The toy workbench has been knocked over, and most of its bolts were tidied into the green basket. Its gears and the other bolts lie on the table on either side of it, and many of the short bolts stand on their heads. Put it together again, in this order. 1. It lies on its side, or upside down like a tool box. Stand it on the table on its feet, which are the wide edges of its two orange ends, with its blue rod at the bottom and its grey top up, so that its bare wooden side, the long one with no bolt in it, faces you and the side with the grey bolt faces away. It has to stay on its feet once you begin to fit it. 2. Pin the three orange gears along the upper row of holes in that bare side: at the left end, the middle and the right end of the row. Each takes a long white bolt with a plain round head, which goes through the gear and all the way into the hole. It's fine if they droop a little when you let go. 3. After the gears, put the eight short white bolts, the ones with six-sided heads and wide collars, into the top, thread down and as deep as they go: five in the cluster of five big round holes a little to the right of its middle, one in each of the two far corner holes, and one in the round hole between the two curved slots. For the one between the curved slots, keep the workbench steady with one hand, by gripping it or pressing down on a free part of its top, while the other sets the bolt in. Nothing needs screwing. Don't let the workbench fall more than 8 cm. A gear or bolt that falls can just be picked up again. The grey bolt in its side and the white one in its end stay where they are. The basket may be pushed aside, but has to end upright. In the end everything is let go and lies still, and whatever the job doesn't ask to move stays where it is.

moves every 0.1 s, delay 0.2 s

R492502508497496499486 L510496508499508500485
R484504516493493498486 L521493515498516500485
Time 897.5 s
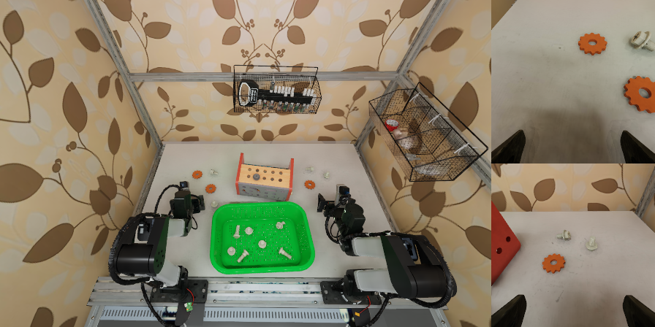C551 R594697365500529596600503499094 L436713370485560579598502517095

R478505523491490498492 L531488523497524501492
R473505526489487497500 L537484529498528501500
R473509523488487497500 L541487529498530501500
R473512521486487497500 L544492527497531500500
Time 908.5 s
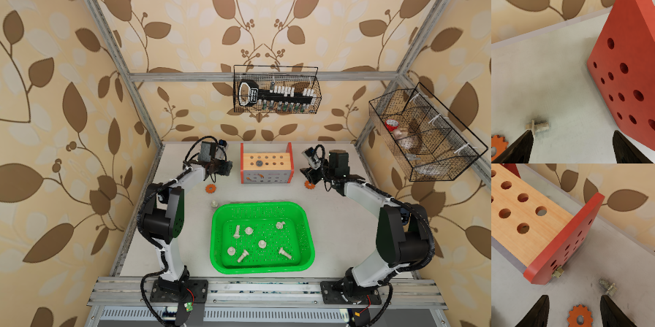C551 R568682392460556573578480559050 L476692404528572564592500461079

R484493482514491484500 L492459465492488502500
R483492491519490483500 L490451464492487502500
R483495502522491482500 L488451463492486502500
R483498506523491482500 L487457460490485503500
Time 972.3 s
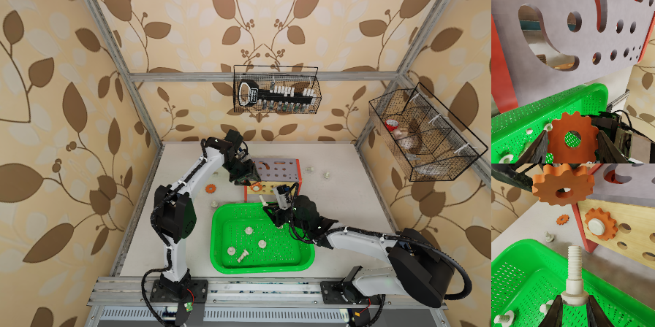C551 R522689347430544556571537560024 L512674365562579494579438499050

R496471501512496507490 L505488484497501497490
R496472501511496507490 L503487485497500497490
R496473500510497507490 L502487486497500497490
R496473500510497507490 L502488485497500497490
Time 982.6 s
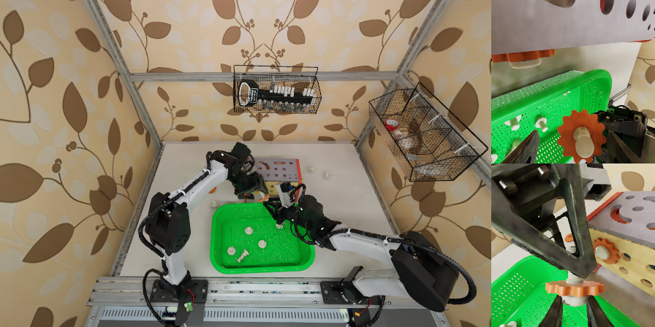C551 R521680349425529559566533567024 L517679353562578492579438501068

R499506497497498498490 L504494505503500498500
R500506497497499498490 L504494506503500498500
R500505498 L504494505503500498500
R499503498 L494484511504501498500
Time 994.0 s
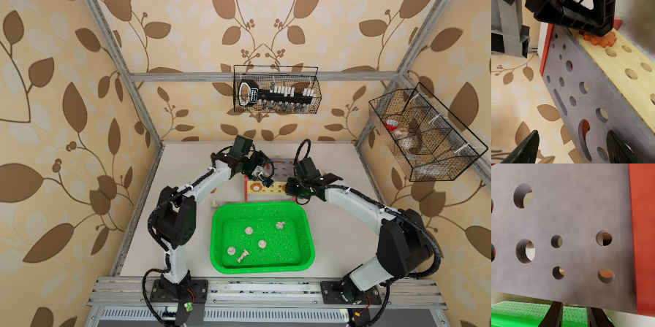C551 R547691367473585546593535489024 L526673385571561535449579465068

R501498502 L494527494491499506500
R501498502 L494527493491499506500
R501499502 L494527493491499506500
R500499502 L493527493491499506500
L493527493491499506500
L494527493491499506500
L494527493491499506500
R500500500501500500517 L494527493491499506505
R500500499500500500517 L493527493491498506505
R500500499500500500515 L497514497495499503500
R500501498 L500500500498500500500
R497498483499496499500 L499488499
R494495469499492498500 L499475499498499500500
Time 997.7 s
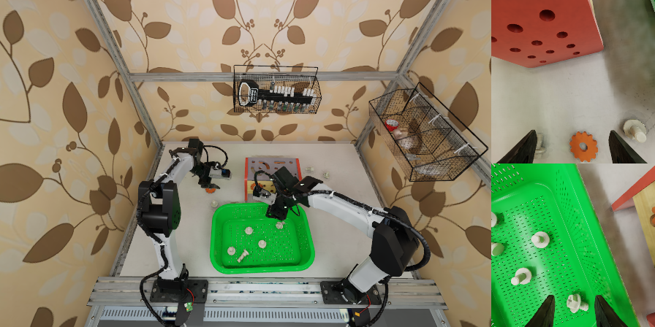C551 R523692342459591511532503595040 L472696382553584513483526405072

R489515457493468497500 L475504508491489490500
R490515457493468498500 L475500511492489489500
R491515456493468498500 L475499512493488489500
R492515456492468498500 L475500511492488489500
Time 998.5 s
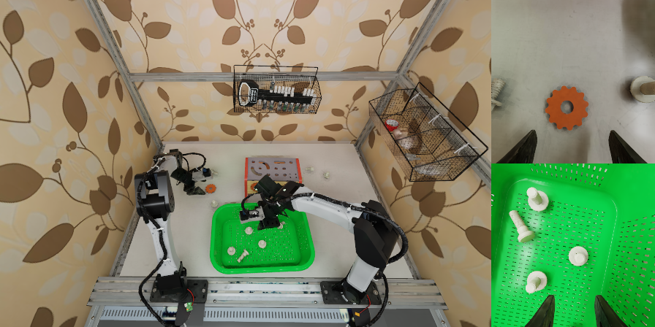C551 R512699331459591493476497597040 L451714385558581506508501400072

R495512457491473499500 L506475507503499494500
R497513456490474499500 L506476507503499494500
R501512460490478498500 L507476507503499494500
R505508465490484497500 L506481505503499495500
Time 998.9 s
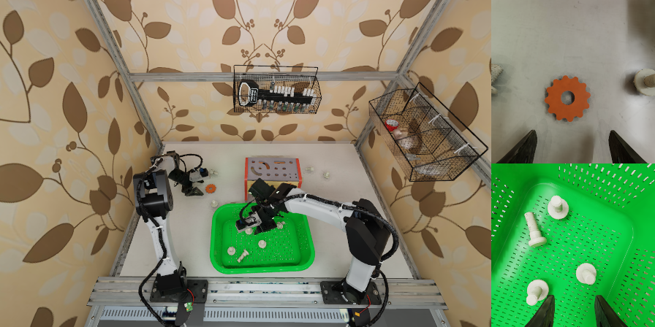C551 R508701327460590486455494589040 L449714385560580505510499401072

R506507467490486497500 L504487501502499497500
R507507466489487497500 L502490501
R506508466489487496500 L500491501
R506509465489487496500 L500492501
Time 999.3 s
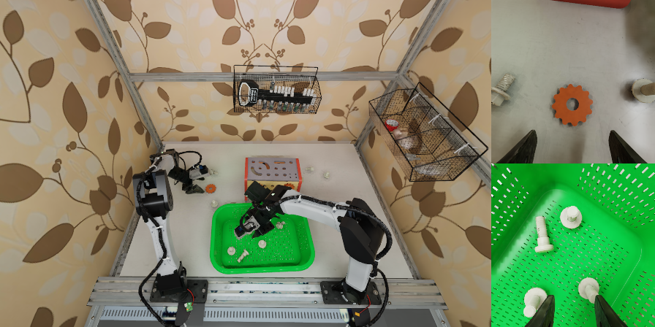C551 R505702325460590482443491582040 L451711386563577507511499401072

R506508465489487496500 L499493501
R508507466488489496500 L499495501
R510506469488492495500 L499498500
R512505471488494494500
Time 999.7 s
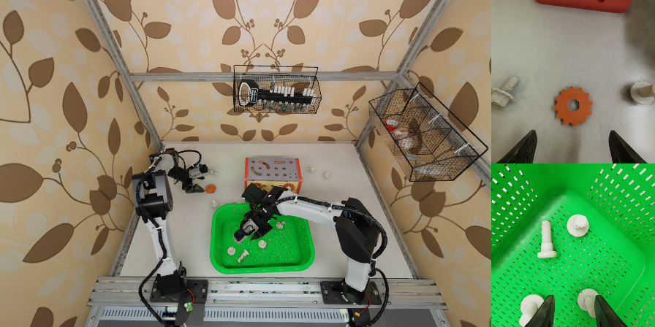C551 R503704323461589479435489575040 L451709386564577508512500401072

R513505471488495494500 L500503499
R513505471488496494500 L500503499
R513505471488497494500 L500503499
R513505474489498493500 L499503500
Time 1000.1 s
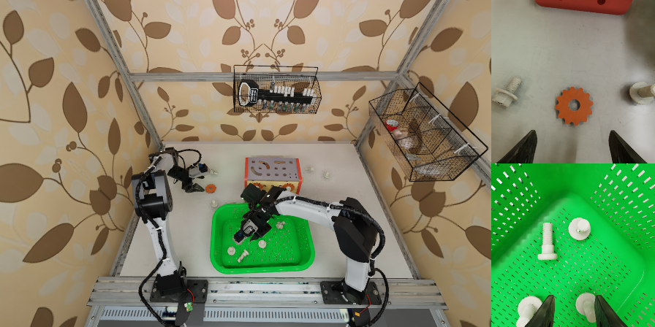C551 R503704322461589477432489573040 L451709387563577508512501401072

R513506480491499494500 L499502500
R513506486493500494500
R510505492496500496500
R506503496498500497500
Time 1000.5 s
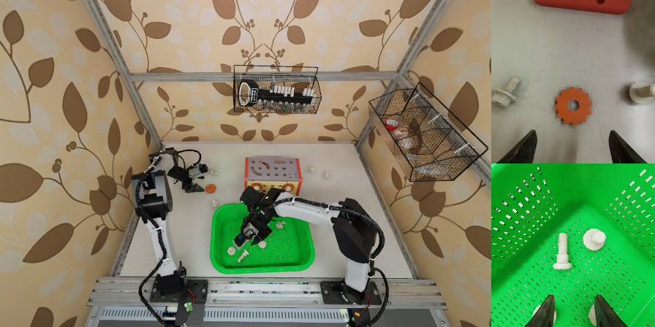C551 R504704317463588470430495571040 L451709386564577508512501401072

R503502499
hold
hold
hold
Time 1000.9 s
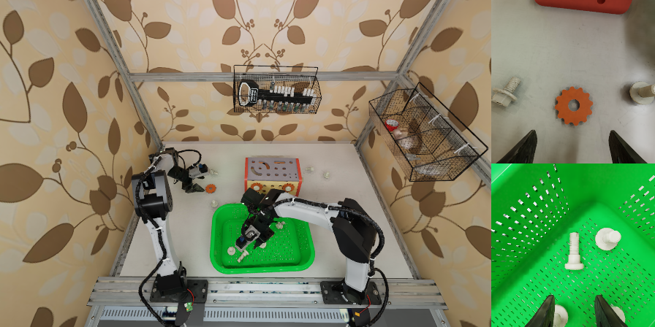C551 R506705315466588467430500571040 L451709386563577508512501401072

R497509498500500500505 L507508500
R494516496500500500505 L513514501499501500500
R492520495 L516517502
R490514497 L513513504
R489510500502501503500 L510515503
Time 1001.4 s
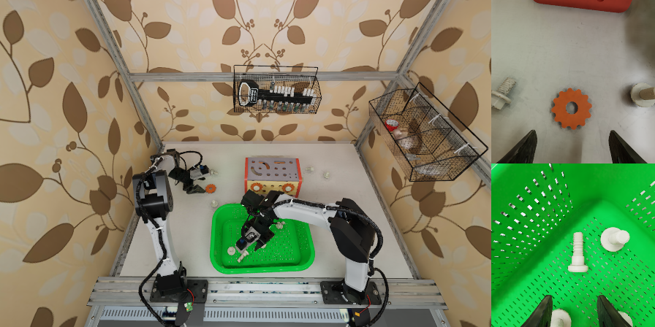C551 R506708313468588466429502571044 L453711386564577508511501401072

R489507501503502503500 L507515503
R490508501502502503500 L506516502
R491509500502502502500 L506515503
R491508501502501502500 L507516502
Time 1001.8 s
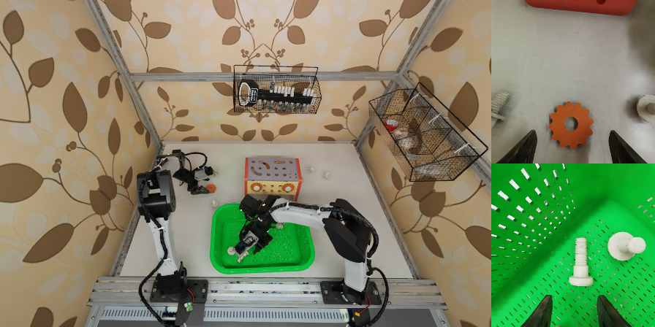C551 R505712312468588465429502570044 L457713386563577508510501401072

R491508501 L508516502
R491508501 L507517501
R492506502 L505516501
R494503502 L503515500
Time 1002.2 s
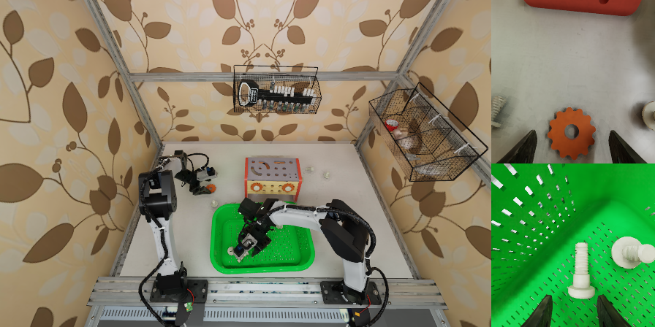C551 R504715311468588465429502570044 L459715387563577508511502401072

R494501503 L501514500
R495500503 L500514499497500500500
R495500503 L500514499497500500500
R496500503 L500513498497500500500
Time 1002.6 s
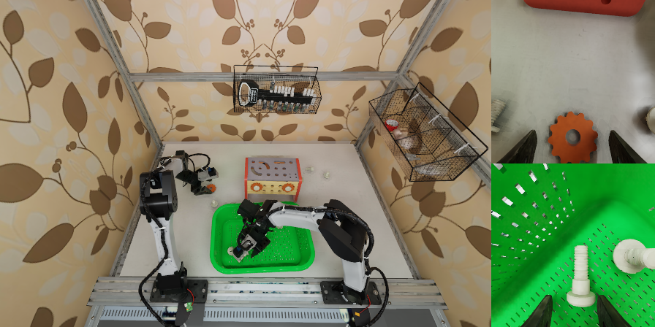C551 R503716310467588466429501570044 L460715387563577509511503401072

R497500503 L500512499497500500500
R498500502 L500508499
R499500502 L500504500
hold
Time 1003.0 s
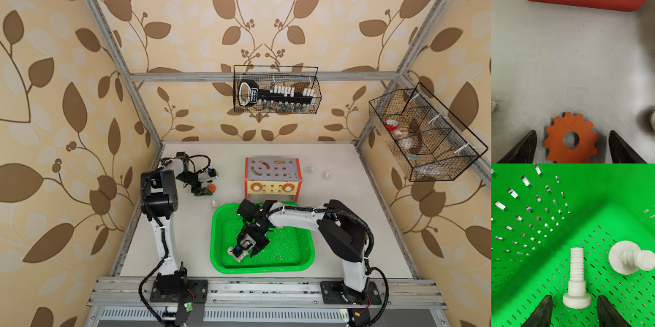C551 R502716311466588466430500571044 L460718387564577507511500401072

hold
hold
R500500501500500500460 L500499501500500500460
R500500501500500500460 L500499501500500500460
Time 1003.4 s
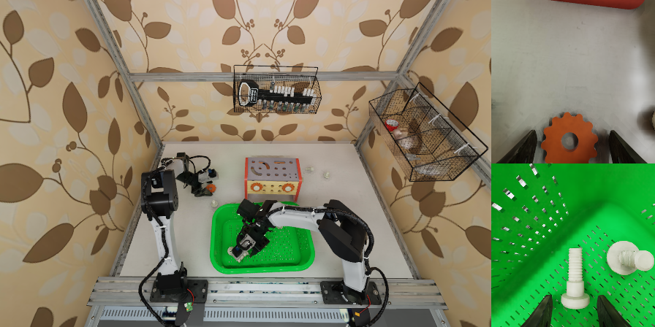C551 R502716311466588467430500571044 L460719387564577507511500401072

R500500501500500500477 L500500501500500500460
R500500501500500500478 L500499501500500500460
R500500500500500500478 L500499501500500500460
L500499501500500500460
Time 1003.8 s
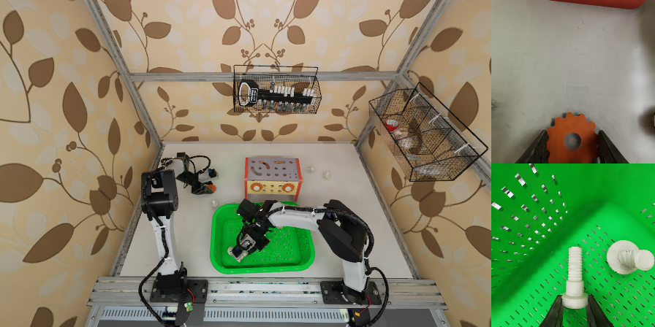C551 R502716311466588467430500571023 L460719387564577507511500401050

hold
hold
R504481505 L494478497500498500490
R508463509500501500490 L488456495501496499490
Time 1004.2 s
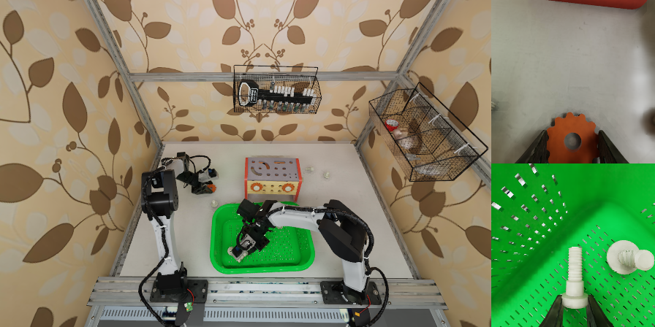C551 R502716311466588467430500571023 L460719387564577507511500401050

R511445513500502501490 L501448490503489497490
R513433515501503502490 L515442486506483494490
R517434516500507505490 L529444483508480490490
R520442516499511507490 L536451487509479486490
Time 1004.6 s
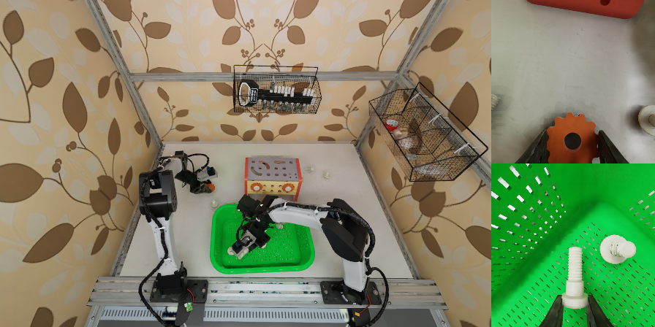C551 R503709314467588467431502572023 L459713384564577508516497401050

R521459515497515508490 L539457494509479481490
R518470514495517510490 L537459496508480478490
R511480505495512508490 L525464504508485482490
R506481508496512511490 L525460504509487481490
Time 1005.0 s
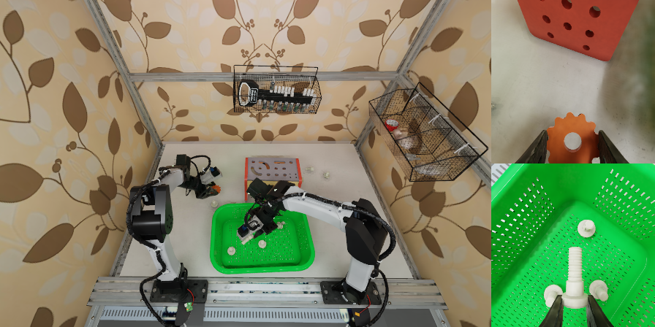C551 R509696321459587473440497580023 L469703375567571522535496407050

R504479512497514513490 L528458501509488478490
R507476515497517515490 L534456492507490475490
R507473520498519517490 L538451491507492472490
R505471522498518518490 L537447493507494470490
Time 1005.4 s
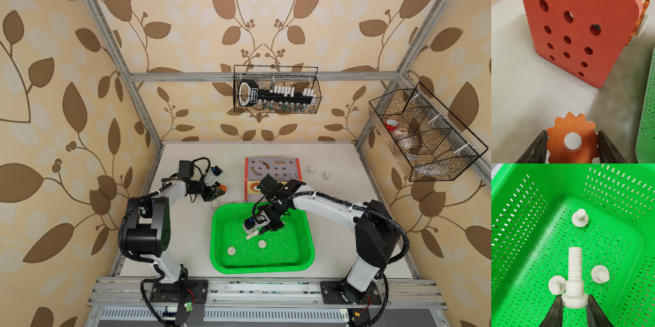C551 R514695324452584475453499588023 L477698372572561533549489413050

R505472521498518518490 L535447492506495469490
R505472522498517519490 L535446491505498469490
R506472522498517519490 L535444490505500470490
R506470523499517519490 L534443488505503470490
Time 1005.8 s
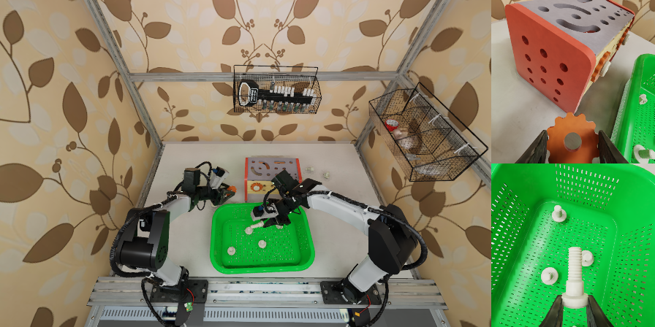C551 R518692331439578484472498596023 L488691367582543537551473419050

R506469524500516520490 L532442486505504470490
R506468524500516520490 L530443484504507471490
R507467525500516521490 L530445483503508472490
R507467525501514521490 L527451483502510474490
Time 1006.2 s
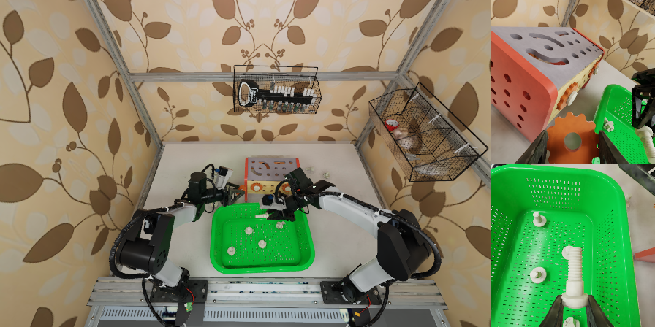C551 R523689338428570494492500600023 L499682363591523535542455421050

R506468523502512519490 L523458483501510477490
R504469519503510518490 L517462484502509481490
R502470515503507516490 L514469486505506485490
R501471512504505514490 L512475488507504489490
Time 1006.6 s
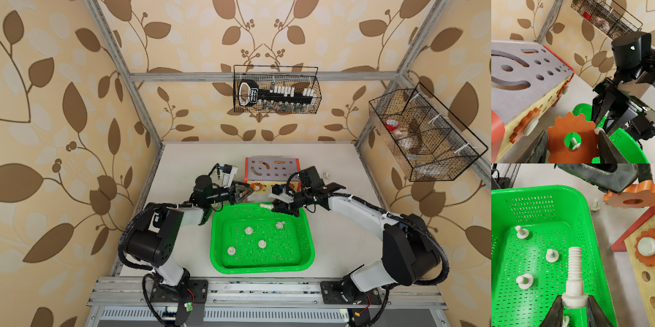C551 R527686345420560505509503600023 L509674359596505526524441423050

R501472511505504512490 L511481490508502492490
R501474509505503511490 L508484493508500494490
R501475507505502510490 L506484495509499495490
R501476507505502510490 L505485497509498495490
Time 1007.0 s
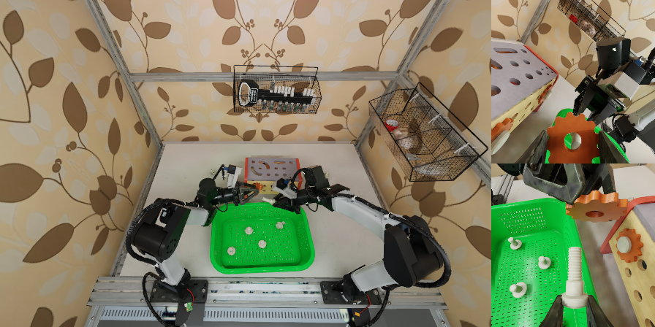C551 R529684349416554511517506598023 L514672356598498520514437424050

R501476506505502510490 L505487498509498495490
R502477506505502509490 L504487499508498495490
R501477504506500508490 L501485500509497495490
R499477502507499507490 L499483501509497495490
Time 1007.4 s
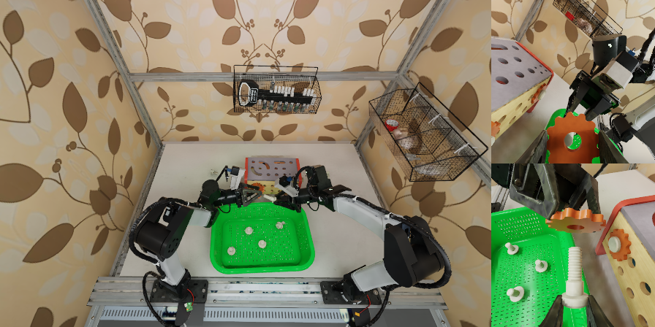C551 R530683351415551514521508598023 L517672354598497518512436424050

R498478501507499506490 L498482501510497495490
R498479500506499506490 L498482501510497495490
R498480500506499506490 L497483501510497496490
R498480500506498506490 L498483500510497496490
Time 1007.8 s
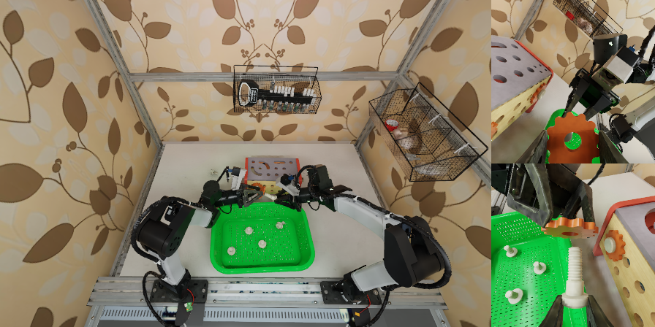C551 R530682352414549515522508597023 L518673354598497518512436424050

R499483500506498505490 L498484500509498496490
R500489501504499503490 L498486499508498497490
R500495501 L498489498506499498490
L498493498504499499490
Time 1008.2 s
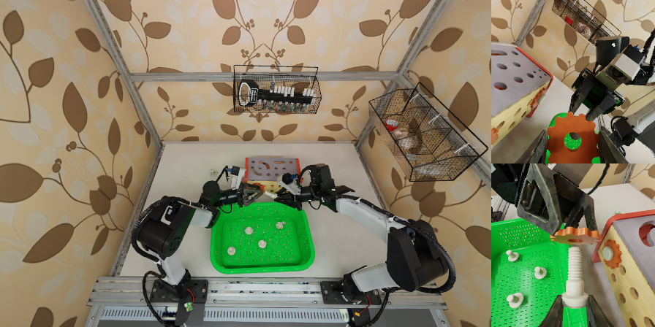C551 R530678352412545516520505598023 L518671355598494520512439422050

L499495498
L499497498
L499498498
hold
